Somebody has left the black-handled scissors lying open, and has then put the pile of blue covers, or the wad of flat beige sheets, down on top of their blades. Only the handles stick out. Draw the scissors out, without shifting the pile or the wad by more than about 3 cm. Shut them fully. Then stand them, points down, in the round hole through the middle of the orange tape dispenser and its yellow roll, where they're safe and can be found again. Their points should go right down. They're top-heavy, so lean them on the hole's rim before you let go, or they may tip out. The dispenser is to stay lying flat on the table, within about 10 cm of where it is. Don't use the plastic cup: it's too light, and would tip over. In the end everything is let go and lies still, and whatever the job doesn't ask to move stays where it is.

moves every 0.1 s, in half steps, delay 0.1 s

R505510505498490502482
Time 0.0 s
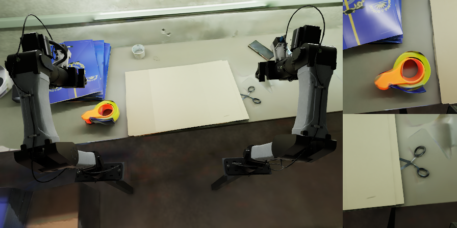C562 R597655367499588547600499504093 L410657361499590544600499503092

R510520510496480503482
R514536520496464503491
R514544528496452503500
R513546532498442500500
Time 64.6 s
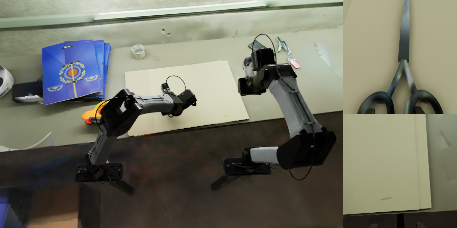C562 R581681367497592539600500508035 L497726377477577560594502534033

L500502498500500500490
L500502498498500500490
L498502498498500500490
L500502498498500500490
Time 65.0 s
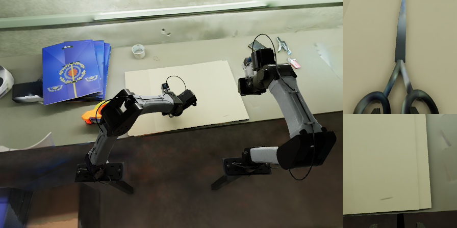C562 R581681367497592539600500508035 L498726377478577560594501534025

L500502498498500500495
L500502498498500500495
L500502498498500500495
L500502498498500500505
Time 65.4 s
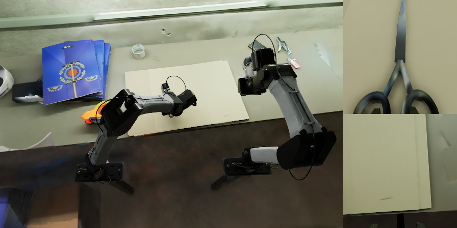C562 R581681367497592539600500508035 L498726377478577560594501534025

hold
hold
L498492498500500500500
L498482498502500502500
L495464497504498501500
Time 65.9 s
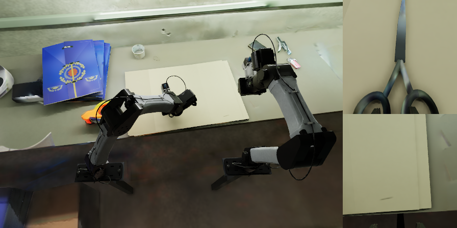C562 R581681367497592539600500508035 L497726377477577560594501534025

L493448495506496501500
L485422495510490498500
L477394498513484495500
L461376500514470487500
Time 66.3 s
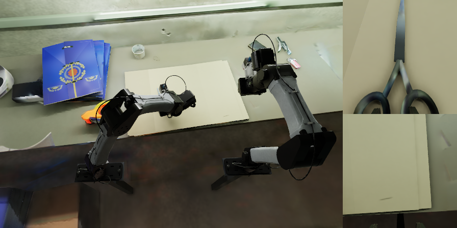C562 R581681367497592539600500508035 L492725373469578554592512536025

L455360507520458476500
L452362514524452469500
L446376517524450467500
L463400520525460471500
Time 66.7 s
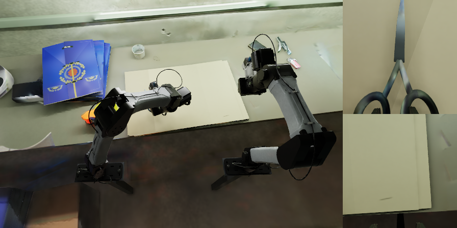C562 R581681367497592539600500508035 L480715368457579543584518552025

L460412514523462471500
L453414510521460473500
L459418510522466475500
L451424508522464477500
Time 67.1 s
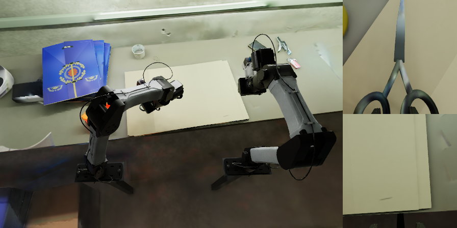C562 R581681367497592539600500508035 L471710367453582533572514568025

L441430502518462480500
L449436502517468482500
L445438503519466482500
L438440496519462482500
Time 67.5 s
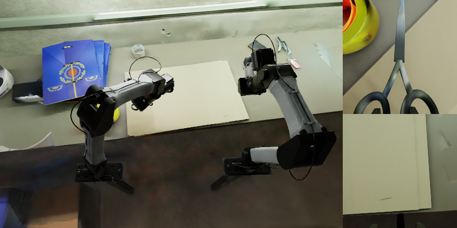C562 R581681367497592539600500508035 L462705365451584523558512580025

L445444499517468484500
L445446501519468484500
L447450499519470484500
L444452497518470486500
